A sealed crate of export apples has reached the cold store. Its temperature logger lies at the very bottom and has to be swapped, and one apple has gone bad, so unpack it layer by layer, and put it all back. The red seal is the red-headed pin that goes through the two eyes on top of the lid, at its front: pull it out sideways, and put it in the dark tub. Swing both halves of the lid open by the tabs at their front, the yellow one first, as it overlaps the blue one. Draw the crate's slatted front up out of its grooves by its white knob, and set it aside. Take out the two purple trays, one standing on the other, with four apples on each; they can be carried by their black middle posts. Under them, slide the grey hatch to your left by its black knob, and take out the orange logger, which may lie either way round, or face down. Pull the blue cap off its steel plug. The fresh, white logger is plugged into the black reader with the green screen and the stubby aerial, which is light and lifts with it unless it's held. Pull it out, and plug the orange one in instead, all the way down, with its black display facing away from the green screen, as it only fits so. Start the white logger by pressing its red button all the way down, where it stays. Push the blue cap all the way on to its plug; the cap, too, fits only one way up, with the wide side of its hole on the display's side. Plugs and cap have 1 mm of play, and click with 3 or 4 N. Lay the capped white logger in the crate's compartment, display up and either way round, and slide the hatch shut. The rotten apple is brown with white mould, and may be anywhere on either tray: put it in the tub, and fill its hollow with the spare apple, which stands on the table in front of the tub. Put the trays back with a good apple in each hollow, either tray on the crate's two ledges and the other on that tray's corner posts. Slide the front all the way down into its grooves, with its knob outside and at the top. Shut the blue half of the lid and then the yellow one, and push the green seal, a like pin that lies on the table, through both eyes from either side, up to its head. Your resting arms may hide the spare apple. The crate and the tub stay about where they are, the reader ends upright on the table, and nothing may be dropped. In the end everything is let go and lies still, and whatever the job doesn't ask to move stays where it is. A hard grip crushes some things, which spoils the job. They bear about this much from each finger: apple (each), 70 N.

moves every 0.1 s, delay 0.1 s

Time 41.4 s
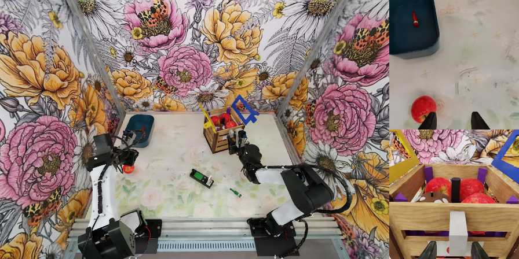C550 R549677390468508595595500532036 L428672355517575564597499475036

R499494506502499501495
R500494505502499501495
R500495505501499501490
R500496505501499500490
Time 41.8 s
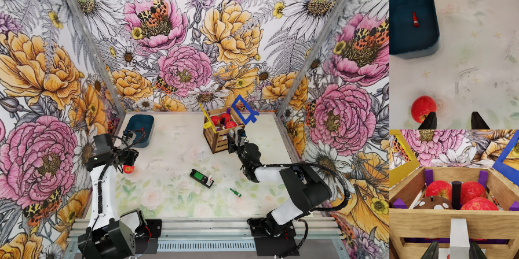C550 R549676391468507594595500532030 L428672355517575564597499475036

R500497505501500500490
R500499503500500500490
R500500501500500500490
R500499500500500500492
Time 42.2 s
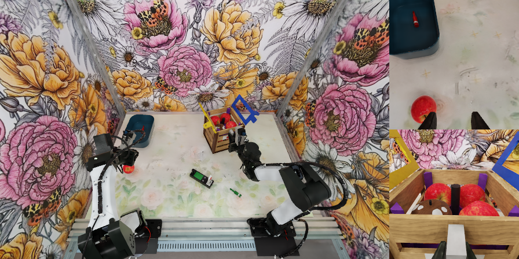C550 R549676392468506595595500532014 L428672355517575564597499475036

R499500500500500500493
R499500500500500500495
R499500500500500500495
R499489500500500500505
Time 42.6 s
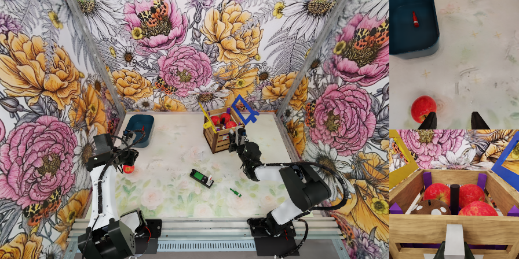C550 R549676392468506595595500532014 L428672355517575564597499475036

R499479500
R500469500
R500459500
R500449500504500502500
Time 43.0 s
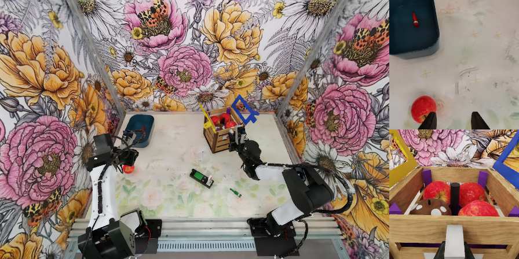C550 R549675392468511594595499532014 L428672355517575564597499475036

R500442500506500503500
R500438500507500503500
R500437499508500503500
R501434499509500504500
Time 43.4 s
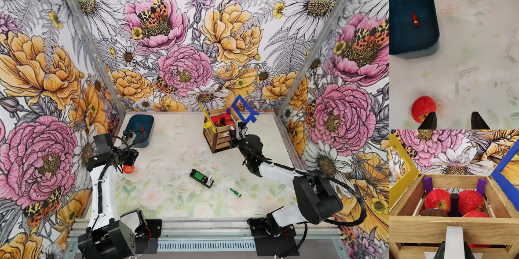C550 R549668392468517593595499532014 L428672355517575564597499475036

R501429499511500505500
R501422499513500505500
R501427498514500506500
R501423498515500506500
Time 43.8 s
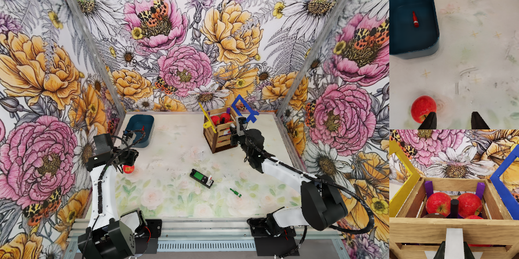C550 R549663393469522592595499532014 L428672355517575564597499475036

R501419498516500507500
R501419498515500506500
R502420497514500506500
R502426496515500507500
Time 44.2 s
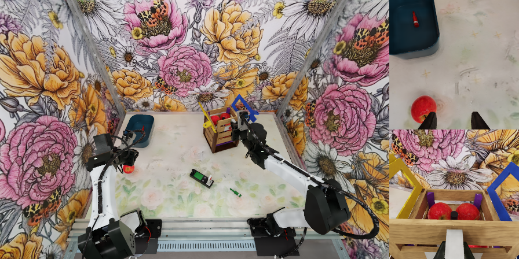C550 R548655393469522592595499532014 L428672355517575564597499475036

R503419496517500507500
R503424495518500508500
R503426495519500508500
R503419495520500509500
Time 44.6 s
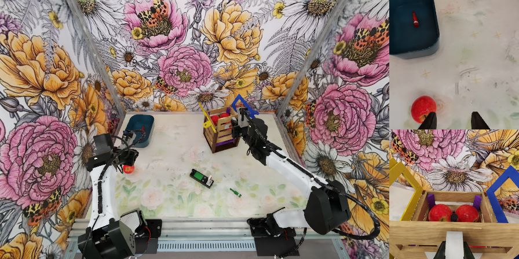C550 R548652394469526591595499533014 L428672355517575564597499475036

R503420495520500509500
R503420495521500509500
R503425495521500509500
R503427495522500509500
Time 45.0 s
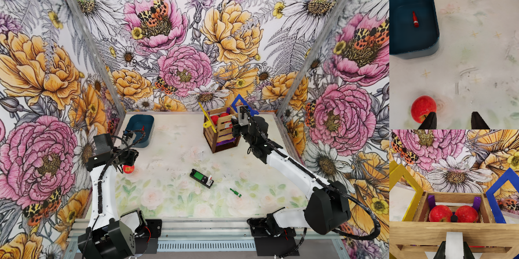C550 R548650394469527591595499533014 L428672355517575564597499475036

R503427495522500509500
R503427495522500509500
R503419496521500509500
R502421498518500509500
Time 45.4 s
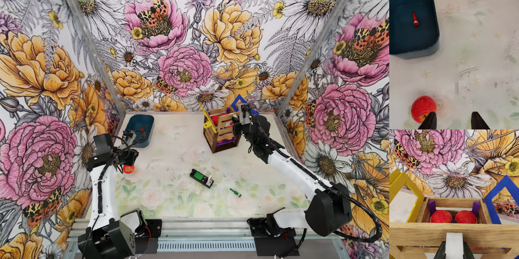C550 R549637393468516593594499533014 L428672355517575564597499475036

R501447502509500505500
R499480507
R498505511491501498500
R496531514486501496500
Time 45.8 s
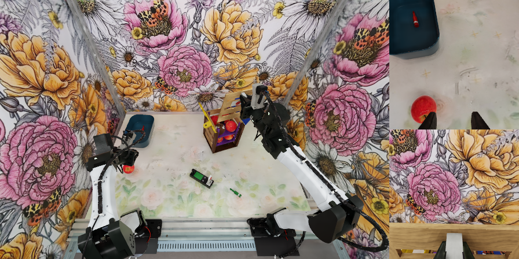C550 R550608390467492594594500533014 L428672355517575564597499475036

R495549517483501495500
R494562520481501494500
R494564520481501494500
R494560519482501495500
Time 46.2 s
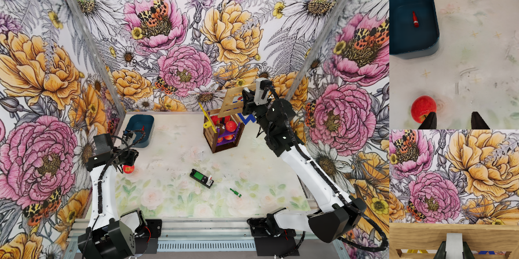C550 R550603389467491594594500533014 L428672355517575564597499475036

R494558519483501495500
R495553516485501496500
R497541510489501497500
R499522504494500498500
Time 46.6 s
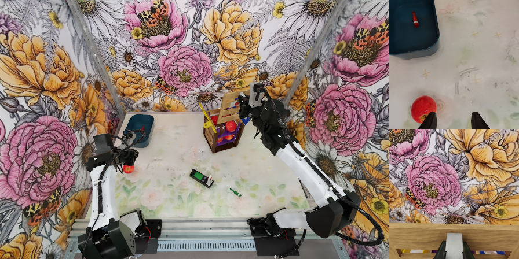C550 R549615393467503594594501533014 L428672355517575564597499475036

R500503500
R500494499
R501493499
R501493499
R501493499
R500493499
R501493499
R501494499
R501494499
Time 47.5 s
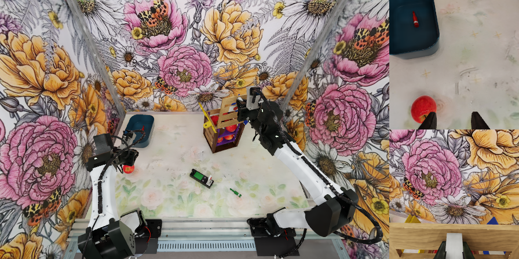C550 R549619394467508594594501533014 L428672355517575564597499475036

R501495499
R500496499
R500497499
R500497499
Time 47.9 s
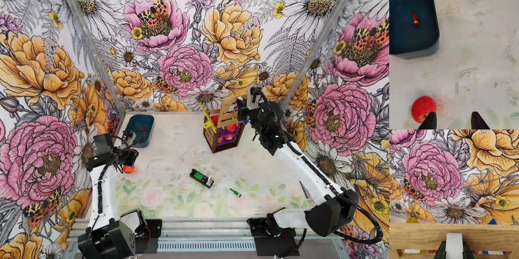C550 R549619394467507594595501533014 L428672355517575564597499475036

R500497499
R500498499
R500498499
R503508488495498498500
R507519478490497497500
R510529470486496495500
R510542467482495493500
R508554469477494492500
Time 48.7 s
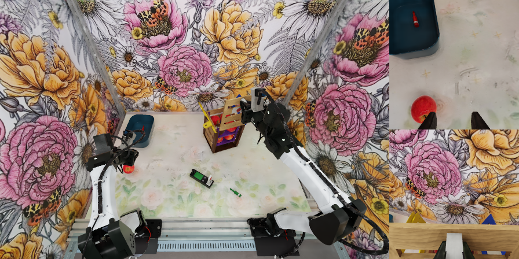C550 R552618387466509594594501534014 L428672355517575564597499475036

R507561472475493491500
R508565473474493490500
R510566471473494489500
R509561473475494490500
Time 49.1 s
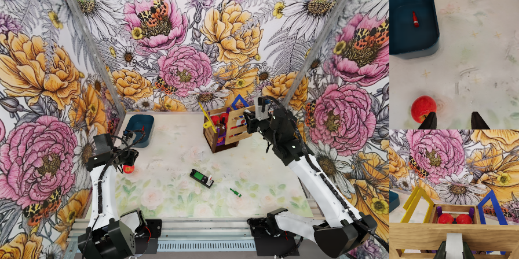C550 R556627379464526589593502537014 L428672355517575564597499475036

R511561474475495490500
R514563474474496489500
R513559477476497490500
R515560477475498489500
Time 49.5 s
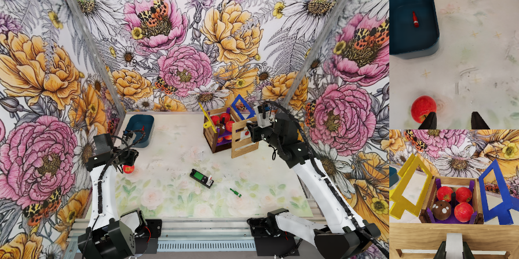C550 R560638373465544583592501539014 L428672355517575564597499475036

R517561477474498489500
R516555479476498490500
R518557480475498490500
R520560480473498490500
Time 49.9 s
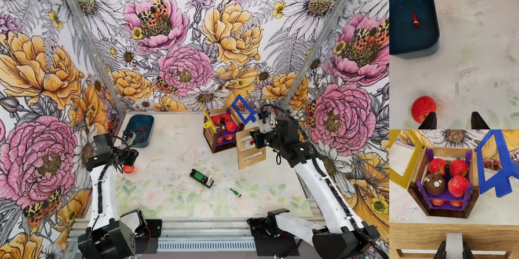C550 R566648369470559575593499537014 L428672355517575564597499475036

R519558482474498491500
R521559481473498491500
R522559481473498492500
R522557481473498493500
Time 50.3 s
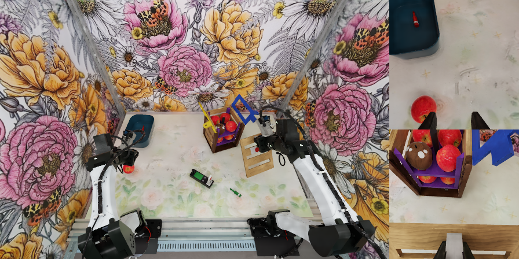C550 R574658367477572565594497535014 L428672355517575564597499475036

R523558481473498493500
R524558480472497494500
R525557479472497494500
R526557478472498495500
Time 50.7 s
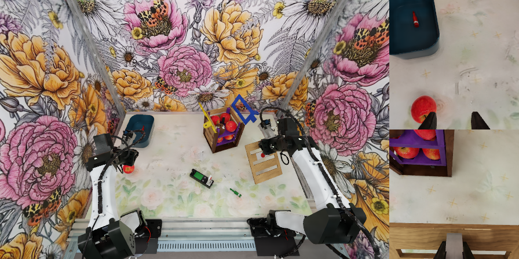C550 R583669367485584553594496533014 L428672355517575564597499475036

R525555478472498495500
R527555478472498495500
R518544478477497497500
R519542477477498497500
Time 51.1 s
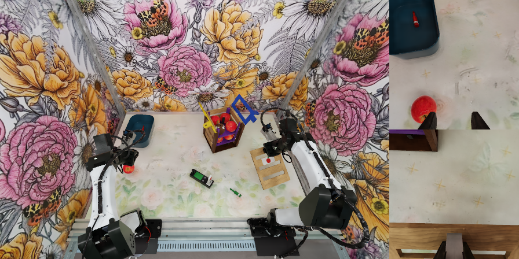C550 R594683366491593536595497532014 L428672355517575564597499475036

R520541476476498496500
R526548476473499496500
R518540477476499497500
R519536477477499497500
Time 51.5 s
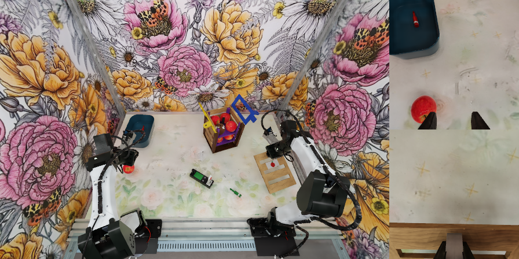C550 R600692366495597525595497531014 L428672355517575564597499475036

R520533478477498497500
R526538478474499497500
R518534476477499498500
R513533473478499499500
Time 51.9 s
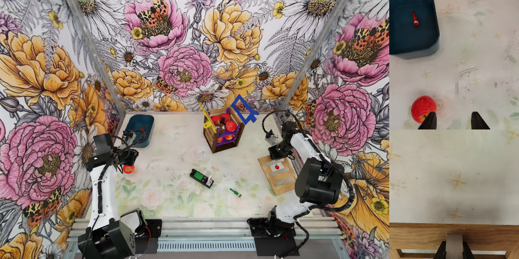C550 R609700366500599513595496530014 L428672355517575564597499475036

R509529474480498499500
R509531475480499500500
R509531476480499500500
R504522477484499501500
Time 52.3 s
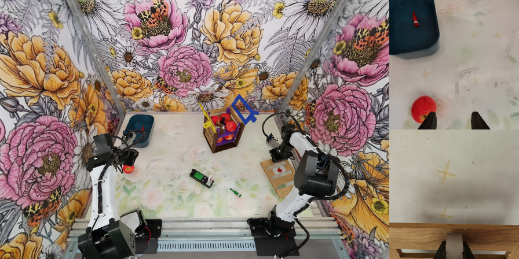C550 R613707365504600504595495530014 L428672355517575564597499475036

R500519478486499501500
R497518478488499502500
R495521477487499503500
R494524474486499504500
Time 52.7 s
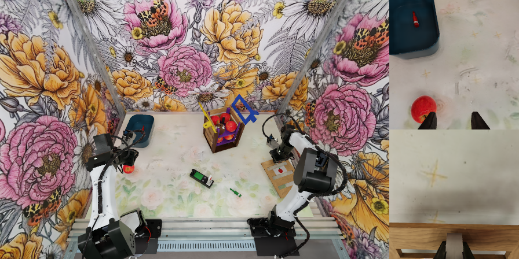C550 R616709367506600504595493530014 L428672355517575564597499475036

R493526472485499504500
R492527470484499504500
R492526470484499504500
R492524470485499504500
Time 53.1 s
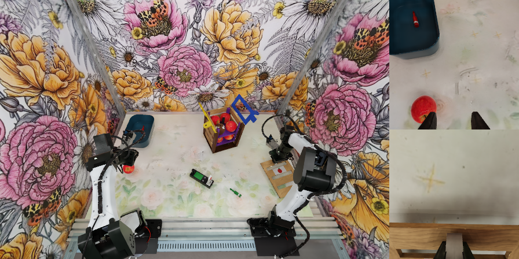C550 R616712367506600504595493530014 L428672355517575564597499475036

R492521469485499504500
R492520469485499504500
R492519469485499504500
R492518469485499504500
